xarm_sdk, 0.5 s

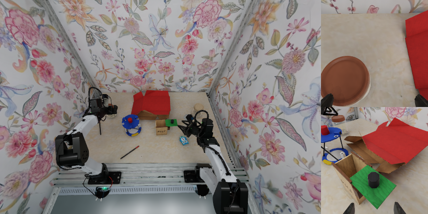R 284 -198 188, 65 69 -33, 73 -69 -1, 45. L 459 333 159, 78 -6 -62, -6 -100 2, 94. Camera -121 -50 881, 63 -1 -78, -2 -100 0
right.set_servo_cartesian([284.1, -197.7, 187.8, -177.9, -71.0, 44.5])
right.set_gripper_position(407)
left.set_servo_cartesian([459.5, 332.7, 158.5, 178.3, -51.8, -1.9])
left.set_gripper_position(842)

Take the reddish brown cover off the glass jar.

right.set_servo_cartesian([284.0, -197.6, 187.6, -177.9, -70.9, 44.4])
right.set_gripper_position(409)
left.set_servo_cartesian([462.2, 374.0, 145.4, 179.8, -53.9, 8.3])
left.set_gripper_position(846)
